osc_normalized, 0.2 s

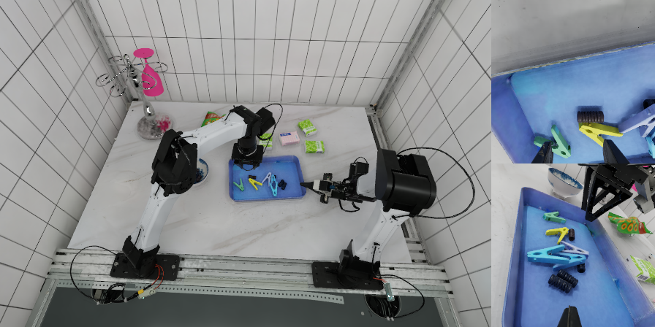R 285 -193 52, 26 95 -18, 88 -15 46, 0. L 347 4 66, 3 -3 -100, -9 -100 3, 40. Camera -176 -15 833, 57 3 -82, 5 -100 -1

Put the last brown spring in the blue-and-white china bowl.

[0.000, 0.000, 0.000, 0.000, 0.000, 0.000, 1.00, 0.002, -0.032, -0.017, 0.010, 0.015, -0.014, 0.13]
